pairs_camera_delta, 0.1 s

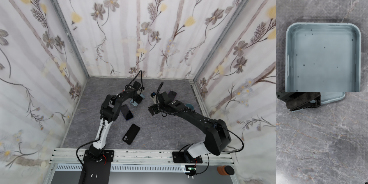R 127 118 873, -34 14 93, 83 -43 36, 95. L -5 67 1049, 23 31 92, 75 54 -37, 76. Camera 891, 4 -60 -80

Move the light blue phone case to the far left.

R: position x=+0 y=+0 z=+0 rotation rx=+0.0 ry=+0.0 rz=+0.0 grip=+1 | L: position x=-6 y=-15 z=-19 rotation rx=-0.6 ry=-1.8 rz=-2.0 grip=-6
